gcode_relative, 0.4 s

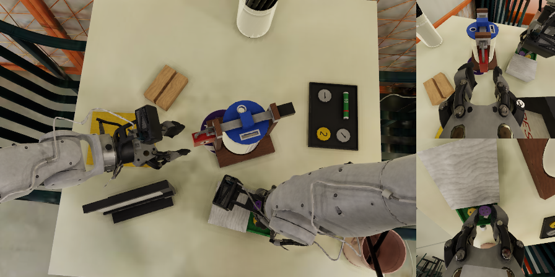R 264 -140 46, 6 16 -99, 94 -35 0, 25. L 389 49 136, 29 -89 -35, -95 -32 1, 38. Camera 215 -20 915, 23 2 -97, 7 -100 0

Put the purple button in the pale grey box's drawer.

T1 G91 G1 X0.3 Y0.2 Z0.2 A0.4 B0.0 C0.1 S40.3
T2 G91 G1 X0.0 Y0.0 Z0.0 A0.0 B0.0 C0.0 S38.6
